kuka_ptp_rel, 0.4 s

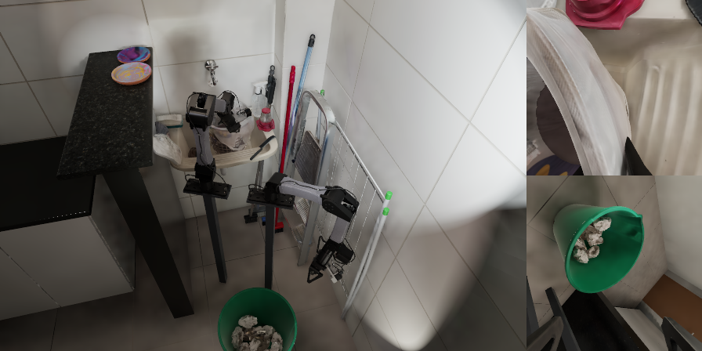R joints -110 169 77 -10 40 0, -193 -380 -279, -54 38 -75, -77 13 62, 92. L joints -3 94 56 -23 11 49, 377 104 59, 44 -21 -87, -76 -61 -24, 18. Camera -987 -316 1199, 68 14 -72, 20 -98 0

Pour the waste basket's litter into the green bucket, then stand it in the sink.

L: PTP_REL {A1 0.10, A2 -0.09, A3 -0.39, A4 0.61, A5 0.21, A6 0.15}
L: GRIP(0.0)
